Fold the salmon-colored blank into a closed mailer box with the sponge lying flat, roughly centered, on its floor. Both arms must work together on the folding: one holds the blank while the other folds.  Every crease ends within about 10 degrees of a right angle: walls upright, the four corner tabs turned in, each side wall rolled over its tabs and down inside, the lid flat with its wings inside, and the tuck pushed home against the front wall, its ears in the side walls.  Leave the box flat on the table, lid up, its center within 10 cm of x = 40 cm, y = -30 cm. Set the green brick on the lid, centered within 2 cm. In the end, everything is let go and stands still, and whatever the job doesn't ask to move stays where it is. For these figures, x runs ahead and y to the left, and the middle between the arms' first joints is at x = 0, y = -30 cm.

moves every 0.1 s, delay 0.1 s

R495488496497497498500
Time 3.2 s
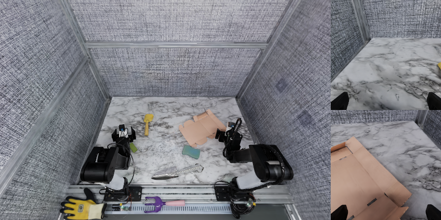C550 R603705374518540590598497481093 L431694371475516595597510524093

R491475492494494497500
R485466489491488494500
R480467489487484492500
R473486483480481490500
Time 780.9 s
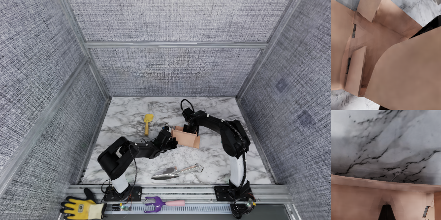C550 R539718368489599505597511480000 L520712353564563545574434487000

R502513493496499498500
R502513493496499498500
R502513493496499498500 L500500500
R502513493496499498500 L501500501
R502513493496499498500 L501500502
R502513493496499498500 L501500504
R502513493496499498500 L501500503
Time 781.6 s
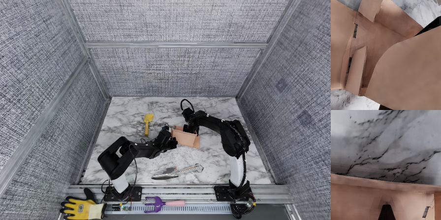C550 R539718368489599506597512480000 L520712354563563545574434488000

R502513492496499498500 L501499502
R503513492496499498500 L502499501
R503513492496499498500 L502499500
R503513491496499498500 L501499500
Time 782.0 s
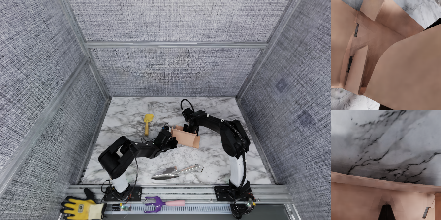C550 R539718369489599506597512480000 L520712354563563545574434488000

R503513491496499498500 L501498500
R503513491496499498500 L501498500
R503513491495499498500 L501498500
R503513491495499498500 L501498500
R503512491496499498500 L501498500
R503512491496499498500
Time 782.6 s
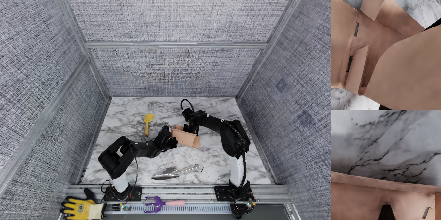C550 R539718369489599506597512480000 L519712355563563545574434488000

R503513491495499498500
R503513491495499498500 L501499500
R503513491496499498500 L496498495
R503513491496499498500 L491498490
R503513491495499498500 L482497491
R503513491495499498500 L473496493
R503513491496499498500 L467497494495506501500
R503513491496499498500 L467499493489513503500
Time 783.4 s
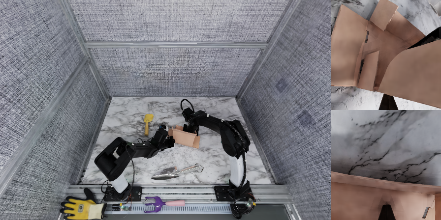C550 R539718369489599506597512480000 L513710357563561547574433488000

R503513491495499498500 L467502494484518505514
R503513491495499498500 L472502493481523506506
R503513491495499498500 L482505491479527506506
R503512491495499498500 L487516488474528507500
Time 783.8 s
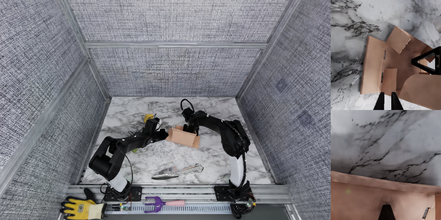C550 R539718369489599506597512480000 L502704368565566537575435484005

R503512491495499498500 L493524486471528507508
R503513491495499498500 L497524485469527506506
R503512491495500498500 L500520485470526505508
R503512491495499498500 L501516483471524504506
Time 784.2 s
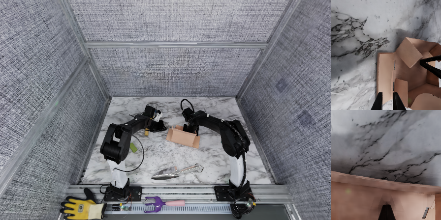C550 R539718369489599506597512480000 L500707378564576512576439478015

R503512491495499498500 L500513474474519503500
R503512491495499498500 L501513469476514502500
R503512491495499498500 L502512468478511501500
R503513491495499498500 L505511474480508501500
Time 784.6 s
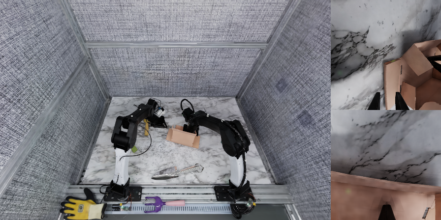C550 R539718369489599506597512480000 L500710382561579495575440474018

R503513491495499498500 L506513475482506500500
R503512491495499498500 L507513472484504499500
R503512491495499498500 L507512471485503499500
R503513491495499498500 L509511473486502499500
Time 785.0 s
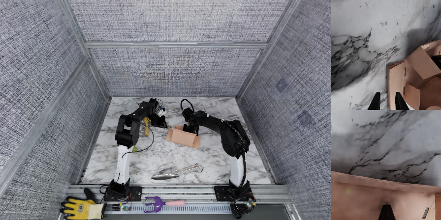C550 R539718369489599506597512480000 L501712383560579490575440474018

R503513491495499498500 L511512474486502498500
R503512491495499498500 L511512476487502498500
R503513491495499498500 L510509476487501498500
R503513491495499498500 L510506477488501498500
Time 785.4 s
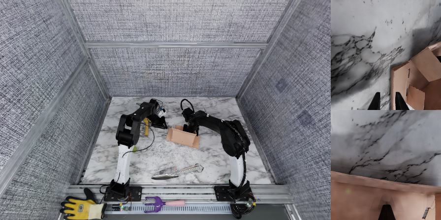C550 R539718369489599506597512480000 L501715383560579489576440475018

R503512491495499498500 L510503477489501498500
R503512491495499498500 L510503477488501498500
R503513491495499498500 L509504476488501498500
R503512491495499498500 L509504476488501498500
R503512491495499498500 L508505476488501499500
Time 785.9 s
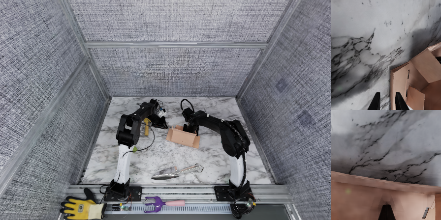C550 R539718369489599506597512480000 L502714382561578488574438475018

R503512491495500498500 L504505480490501500500
R503512491495499498500 L500504486493500500500
R503512491495499498500 L498503492495500500500
R503512491495499498500 L497502496
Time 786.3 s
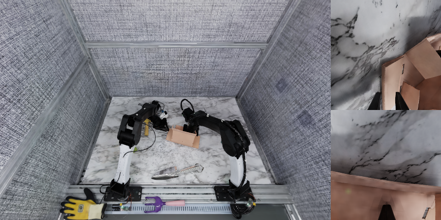C550 R539718369489599506597512480000 L504715377561577481574436479018

R503512491495499498500 L498501499
R503513491495499498500
R503512491495499498500
R503512491495499498500
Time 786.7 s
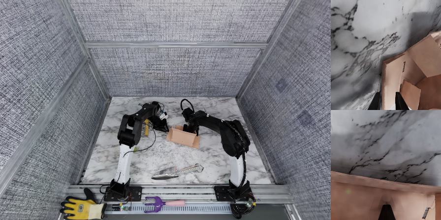C550 R539718369489599506597512480000 L504716376561576480574436480018

R503512491495499498500
R503512491495499498500 L497493502500496502500
R503512491495499498500 L494487503498492504500
R503512491495499498500 L494485503496486506500
R503513491495499498500 L494484503495481509500
R503512491495499498500 L493482504495478511500
R503512491495499498500 L494479508496476511500
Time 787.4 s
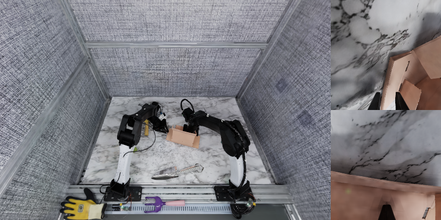C550 R539718369489599506597512480000 L502716375559578480580439498018

R503513491495499498500 L494478511497475512506
R503512491495499498500 L495480509496475512506
R503512491495499498500 L496482507496475512511
R503512491495499498500 L496482506496474513508
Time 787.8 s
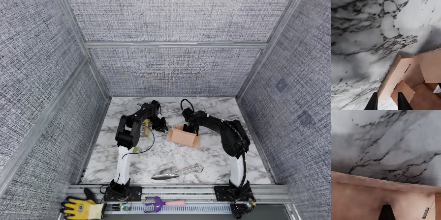C550 R539718369489599506597512480000 L501713376554583486583449521027

R503512491495499498500 L496483504496474513511
R503512491495499498500 L496482504496474513507
R503513491495499498500 L496484502496474513510
R503512491495499498500 L496486501496473513507
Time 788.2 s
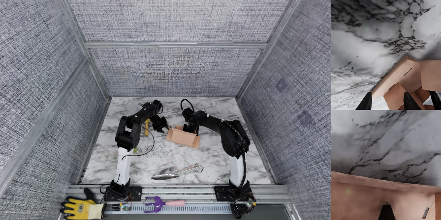C550 R539718369489599506597512480000 L501712376547587489581461544041

R503512491495499498500 L496487500496473513511
R503512491495499498500 L497488500496473513507
R503512491495499498500 L497488501496473513510
R503512491495499498500 L497489502496473513507
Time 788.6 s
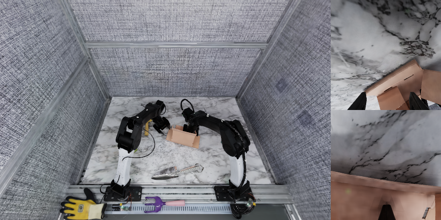C550 R539718369489599506597512480000 L502713374539592491572475564054

R503512491495499498500 L497489503496473513511
R503513491495499498500 L498488505496473513508
R503513491495499498500 L499490506495473513511
R503512491495499498500 L498495505494472513507
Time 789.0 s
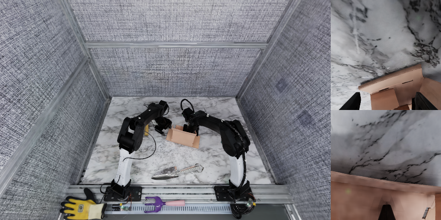C550 R539718369489599506597512480000 L503711374532595494558486581068

R503512491495499498500 L497502502492472514510
R503512491495499498500 L495506499491472515507
R503512491495499498500 L498507498493479513519
R503513491495499498500 L500506498496485510516
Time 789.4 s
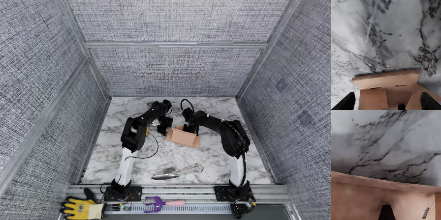C550 R539718369489599506597512480000 L505712374524597492538498592084

R503513491495499498500 L499505498499491507508
R503512491495499498500 L500504500500494506500
R503512491495499498500 L500504501501496505500
R503512491495499498500 L501506501502497505500
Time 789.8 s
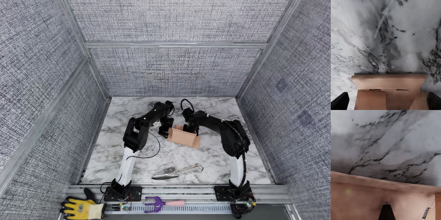C550 R539718369489599506597512480000 L506714373522597490532502595092

R503512491495499498500 L502507501502497504500
R503512491495499498500 L503507501502498504500
R503512491495499498500 L500507501502498504500
R503512491495499498500 L498506502502498504500
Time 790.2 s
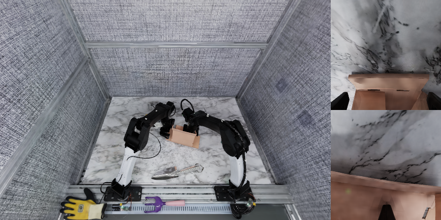C550 R539718369489599506597512480000 L508715373522597491532502595092

R503512491495499498500 L497504502502498504500
R503512491495499498500 L496503502502498504500
R503512491495499498500 L496503502502499504500
R503512491495499498500 L496503502502499504500
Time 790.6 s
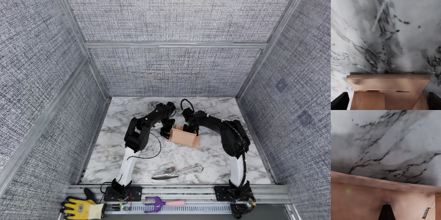C550 R539718369489599506597512480000 L508715373522597491531501595092

R503512491495499498500 L496503502501499504500
R503512491495499498500 L497502501501499503500
R503512491495499498500 L498501500
R503512491495499498500
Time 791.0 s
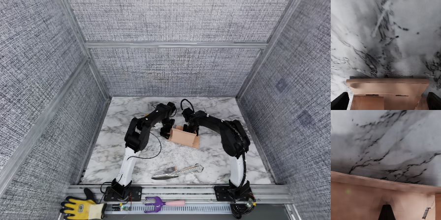C550 R539718369489599506597512480000 L507716373519598493530501595092

R503512491495499498500
R503512491495499498500
R503512491495499498500
R503512491495499498500 L501501499
R503512491495499498500 L501502499
R503512491495499498500 L501503499
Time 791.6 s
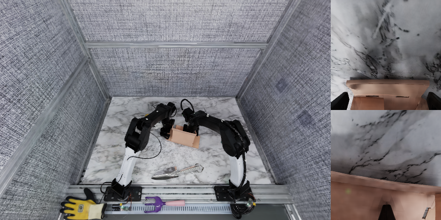C550 R539718369489599506597512480000 L507716373518598493530501595092

R503513491495499498500 L501504500
R503512491495499498500 L501503500
R503512491495499498500 L501501501
R503512491495499498500
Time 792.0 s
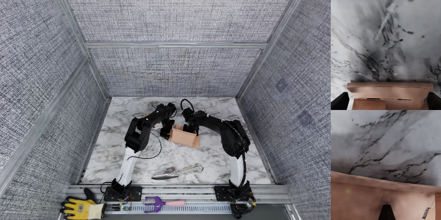C550 R539718369489599506597512480000 L507717373518598492530502595092

R503512491495499498500 L502500501
R503512491495500498500
R503513491495499498500
R503512491495499498500
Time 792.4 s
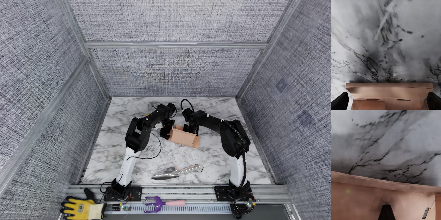C550 R539718369489599506597512480000 L507717373518598493530501595092

R503512491495499498500
R503512491495499498500
R503512491495499498500
R503512491495499498500
R503512491495499498500
R503512491495499498500
R503513491495499498500 L500500501
R503513491495499498500
R503512491495499498500
R503512491495499498500
R503512491495499498500 L500499501
R503512491495499498500 L500500501
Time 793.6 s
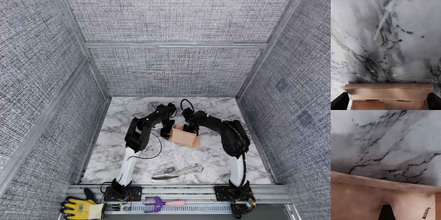C550 R539718369489599506597512480000 L507718373518598493530501595092

R503512491495499498500
R503512491495499498500
R503512491495499498500
R503512491495500498500
R503512491495499498500
R503512491495499498500
R503512491495499498500
R503512491495500498500
R503512491495499498500
R503512491495499498500
R503512491495499498500
R503512491495499498500
R503512491495499498500
R503512491495500498500 L501501501
R503512491495499498500 L501502500
R503512491495499498500
R503512491495499498500
R503512491495499498500
R503512491495500498500
R503512491495499498500
R503512491495499498500
R503512491495499498500
R503512491495499498500
R503512491495499498500
R503512491495499498500
R503512491495499498500
R503512491495500498500
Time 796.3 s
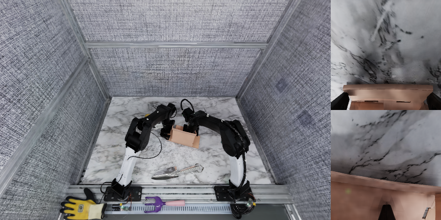C550 R539718369489599506597512480000 L507718373518598493530501595092

R503512491495499498500
R503512491495499498500
R503512491495499498500
R503512491495499498500 L499500499
R503512491495500498500 L499500498
R503512491495499498500 L499500497
R503513491495499498500 L499500497
R503512491495499498500 L499500497
R503512491495500498500 L499499498
R503512491495499498500 L499499498
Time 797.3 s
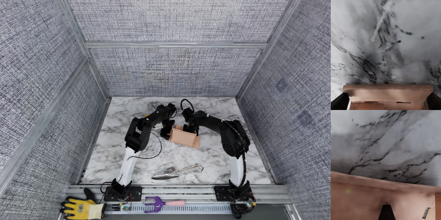C550 R539718369489599506597512480000 L507718373519598493530501595092

R503512491495499498500 L499499498
R503512491495499498500 L499500498
R503512491495499498500 L499500498
R503512491495499498500 L499500498
R503512491495499498500 L499500498
R503512491495500498500 L499500498
R503512491495499498500 L499500498
R503512491495499498500 L499500498
R503512491495499498500 L499500498
R503512491495499498500 L499499498498500501500
R503512491495499498500 L499499498497500501500
R503512491495499498500 L499498498496500501500
